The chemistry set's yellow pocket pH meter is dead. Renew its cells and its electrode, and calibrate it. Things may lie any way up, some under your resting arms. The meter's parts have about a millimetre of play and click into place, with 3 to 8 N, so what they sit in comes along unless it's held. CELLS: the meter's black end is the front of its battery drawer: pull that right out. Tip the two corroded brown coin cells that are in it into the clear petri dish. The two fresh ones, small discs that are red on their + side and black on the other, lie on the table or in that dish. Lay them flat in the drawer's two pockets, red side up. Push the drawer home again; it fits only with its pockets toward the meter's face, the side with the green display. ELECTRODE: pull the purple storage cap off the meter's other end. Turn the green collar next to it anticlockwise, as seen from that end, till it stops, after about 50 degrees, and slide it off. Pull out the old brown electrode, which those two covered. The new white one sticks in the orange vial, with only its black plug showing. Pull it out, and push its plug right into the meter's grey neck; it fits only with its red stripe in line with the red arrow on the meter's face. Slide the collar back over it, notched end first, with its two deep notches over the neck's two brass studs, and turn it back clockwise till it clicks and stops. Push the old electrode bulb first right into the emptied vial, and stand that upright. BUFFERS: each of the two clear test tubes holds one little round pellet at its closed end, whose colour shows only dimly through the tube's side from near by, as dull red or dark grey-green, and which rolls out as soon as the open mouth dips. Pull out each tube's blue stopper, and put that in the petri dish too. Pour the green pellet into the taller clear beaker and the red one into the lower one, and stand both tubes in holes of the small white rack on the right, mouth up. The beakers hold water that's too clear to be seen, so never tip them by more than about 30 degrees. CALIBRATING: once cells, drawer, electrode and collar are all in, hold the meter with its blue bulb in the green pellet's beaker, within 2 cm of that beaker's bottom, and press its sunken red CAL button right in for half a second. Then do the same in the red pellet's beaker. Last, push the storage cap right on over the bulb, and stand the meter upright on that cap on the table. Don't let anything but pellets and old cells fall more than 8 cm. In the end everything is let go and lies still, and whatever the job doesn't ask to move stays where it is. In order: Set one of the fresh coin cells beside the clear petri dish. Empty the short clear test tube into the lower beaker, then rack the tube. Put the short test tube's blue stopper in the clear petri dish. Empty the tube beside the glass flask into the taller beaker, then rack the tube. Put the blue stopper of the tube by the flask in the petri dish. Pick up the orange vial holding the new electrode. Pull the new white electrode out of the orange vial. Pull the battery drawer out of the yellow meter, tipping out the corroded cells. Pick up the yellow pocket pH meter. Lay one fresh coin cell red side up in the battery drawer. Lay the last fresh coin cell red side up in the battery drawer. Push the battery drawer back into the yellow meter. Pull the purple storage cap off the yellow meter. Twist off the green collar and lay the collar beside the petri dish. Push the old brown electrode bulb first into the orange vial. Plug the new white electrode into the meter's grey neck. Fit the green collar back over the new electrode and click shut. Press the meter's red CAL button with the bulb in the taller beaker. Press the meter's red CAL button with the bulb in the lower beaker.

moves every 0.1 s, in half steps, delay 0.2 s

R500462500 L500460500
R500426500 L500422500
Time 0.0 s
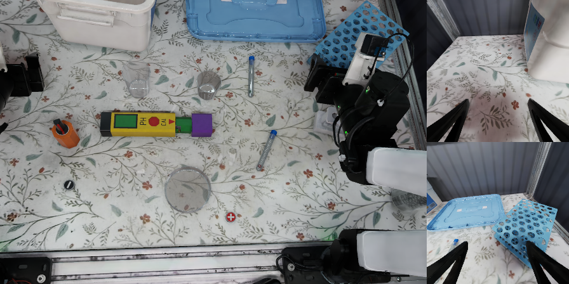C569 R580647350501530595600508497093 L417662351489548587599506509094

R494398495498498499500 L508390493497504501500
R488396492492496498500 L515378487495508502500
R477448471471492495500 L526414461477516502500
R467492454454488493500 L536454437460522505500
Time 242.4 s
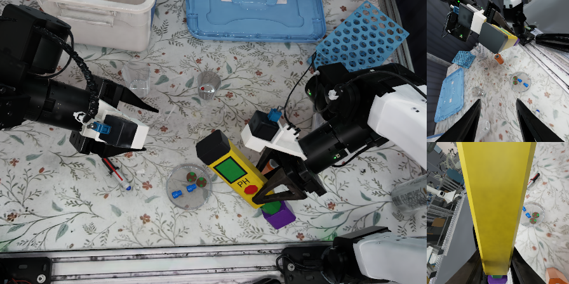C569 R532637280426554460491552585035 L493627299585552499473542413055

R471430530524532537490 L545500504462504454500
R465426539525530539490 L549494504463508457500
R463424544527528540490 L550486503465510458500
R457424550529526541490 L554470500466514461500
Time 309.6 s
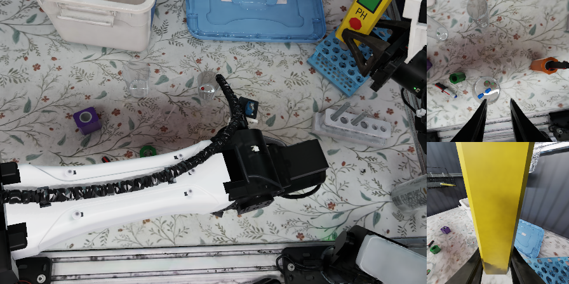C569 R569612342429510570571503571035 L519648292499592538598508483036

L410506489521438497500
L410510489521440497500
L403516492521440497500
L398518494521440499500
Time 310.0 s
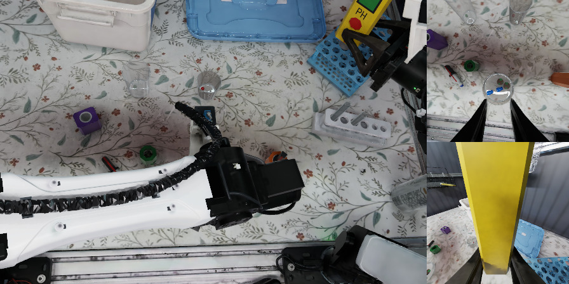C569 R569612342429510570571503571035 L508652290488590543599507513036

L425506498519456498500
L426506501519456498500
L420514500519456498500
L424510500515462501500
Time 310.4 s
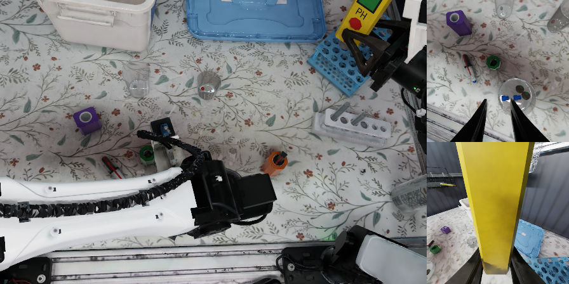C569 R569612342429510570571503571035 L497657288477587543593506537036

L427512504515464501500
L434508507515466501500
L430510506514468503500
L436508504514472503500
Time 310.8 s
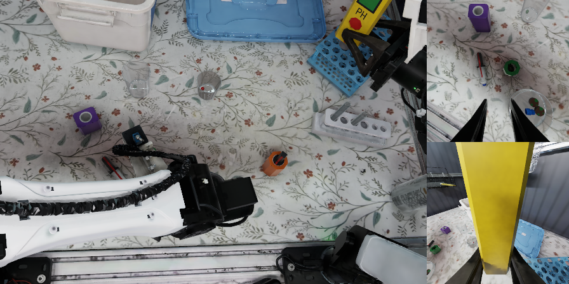C569 R569612342429510570571503571035 L488661288470585542584503554036

L451500505512480504500
L459500506510488503500
L464500509507492504500
L462502508506496505500
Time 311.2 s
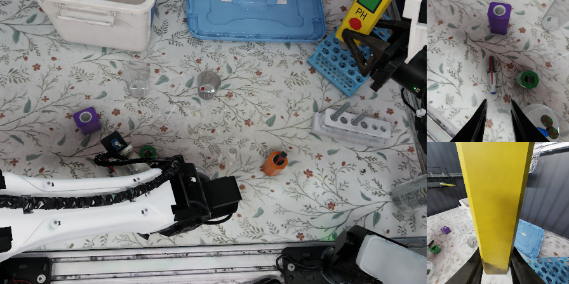C569 R569612342429510570571503571035 L482664288465584541577501564036

L466502510506496505500
L467502508506498505500
L467502508505498507500
L465502507505498507500
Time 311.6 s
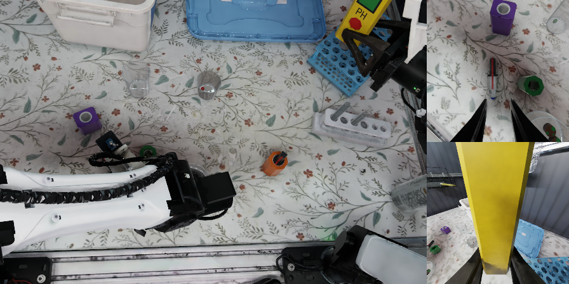C569 R569612342429510570571503571035 L480667289465584541575499566036

L469498505504500509500
L470494503504502509500
L473492500504502509500
L471490499504502511500
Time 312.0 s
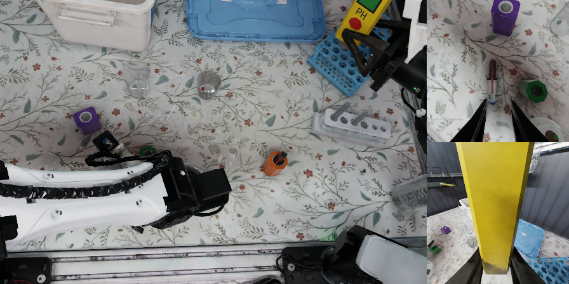C569 R569612342429510570571503571035 L480668291466585541574498567036

L470490498504502511500
L470490498504502511500
L474490498502502510500
L483490498501500507500
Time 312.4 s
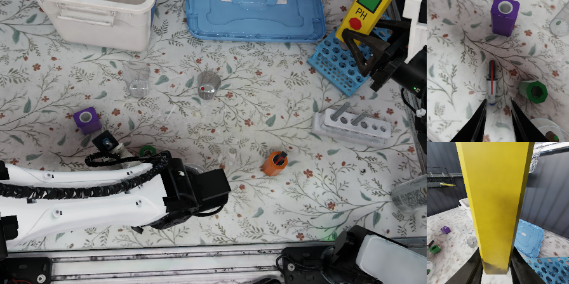C569 R569612342429510570571503571035 L479669291465584542574498567036

L487492498
L490496497
L495498497
hold
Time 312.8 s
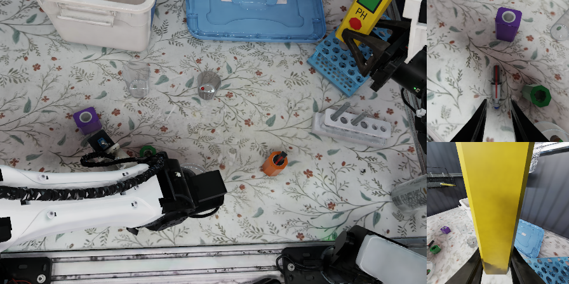C569 R569612342429510570571503571035 L476667291463582543575499566036

hold
hold
hold
L496512503
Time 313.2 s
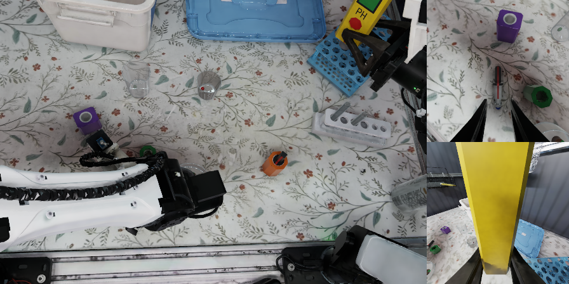C569 R569612342429510570571503571035 L476667291462582542575500566036

L495520506
L494526508
L502520510
L506520510
L507520513
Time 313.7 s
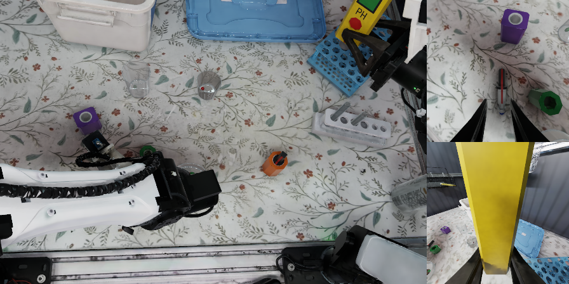C569 R569612342429510570571503571035 L474669291461582542574501567036

L505524513
L504522511
L505522512
L505522512
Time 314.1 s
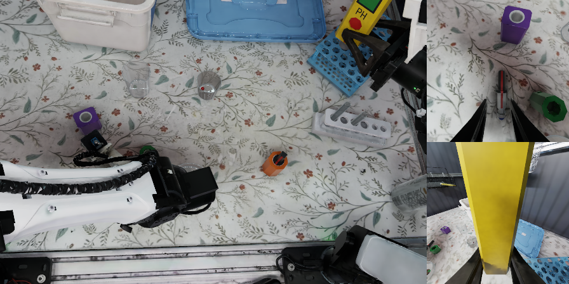C569 R569612342429510570571503571035 L473670292461582542574501568036

L506520510
L505518507
L506516505
L504516504
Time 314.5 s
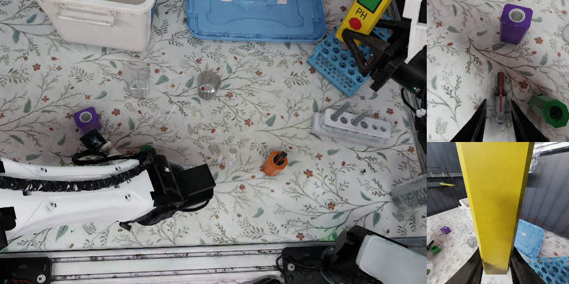C569 R569612342429510570571503571035 L473671293462583542574500567036

L503516504
L503514504
L504508502
L504504502
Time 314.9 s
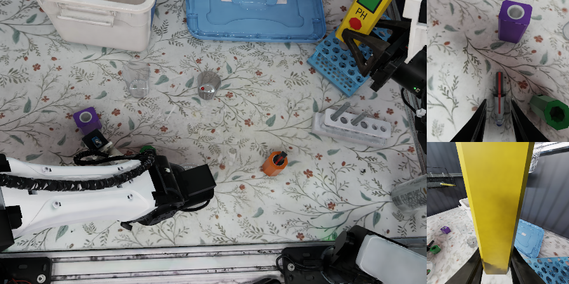C569 R569612342429510570571503571035 L473672293462582542574500567036

L503504499
L503504499
L503504499
L503504499500498500465
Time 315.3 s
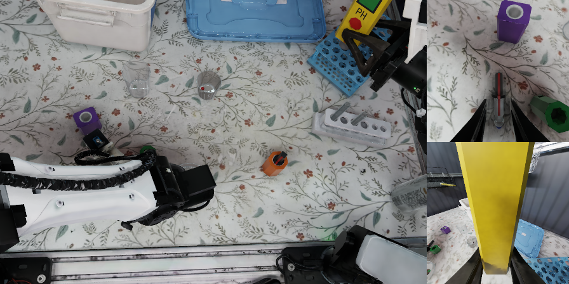C569 R569612342429510570571503571035 L473673293462582543575500566036

L503504499500498500465
L504504500499498497486
L505504498499498497487
L505504498499498497487
